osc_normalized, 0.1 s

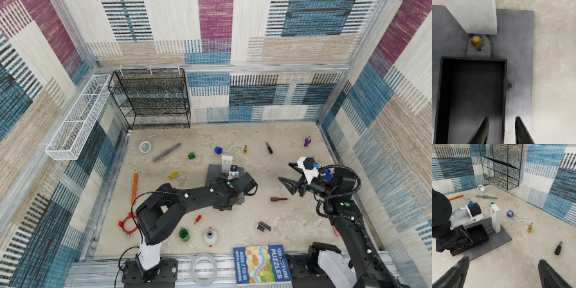R 280 -217 228, 66 73 -21, 74 -67 -1, 74. L 286 -20 60, 50 -9 -86, -14 -99 2, 27. Camera -112 48 915, 62 0 -79, -3 -100 -2

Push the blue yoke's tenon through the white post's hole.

[0.000, 0.000, 0.000, 0.000, 0.000, 0.000, -0.61, 0.001, 0.000, 0.003, 0.000, 0.000, 0.000, 0.41]
